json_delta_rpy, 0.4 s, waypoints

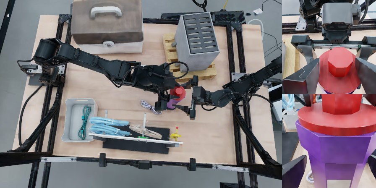R -84 -123 129, 10 96 -26, 99 -11 -1, 77. L -83 -115 201, -4 -86 -50, -100 5 0, 45. Camera -307 12 942, 27 2 -96, 5 -100 0

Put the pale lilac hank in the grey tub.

{"right": {"position": {"x": -5.0, "y": -52.5, "z": 19.5}, "rotation": {"roll": -2.3, "pitch": -1.7, "yaw": 2.5}, "grip": 0.97}, "left": {"position": {"x": 3.3, "y": 49.5, "z": 13.9}, "rotation": {"roll": 2.5, "pitch": -2.4, "yaw": -3.7}, "grip": 0.57}}
